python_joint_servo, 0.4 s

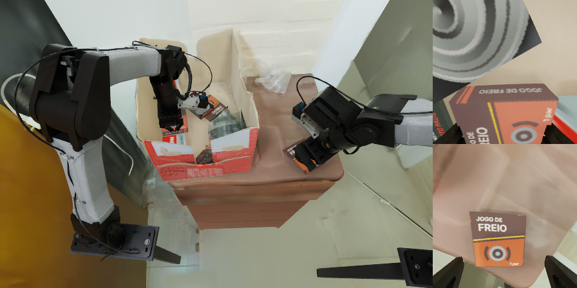R joints 52 107 75 -42 9 11, 266 -96 69, 29 12 -95, 63 -77 10, 91. L joints -14 119 83 -56 0 62, 363 309 23, -3 1 -100, -97 -24 2, 75. Camera -56 113 649, 48 8 -87, 9 -100 -4
right.servo_j([0.913, 1.869, 1.306, -0.729, 0.160, 0.188])
right.gripper.move(0.091)
left.servo_j([-0.249, 2.070, 1.446, -0.973, -0.003, 1.080])
left.gripper.move(0.075)

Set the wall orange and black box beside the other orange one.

right.servo_j([0.726, 1.798, 1.344, -0.717, -0.128, 0.194])
right.gripper.move(0.092)
left.servo_j([-0.262, 1.902, 1.589, -1.142, 0.055, 1.067])
left.gripper.move(0.056)
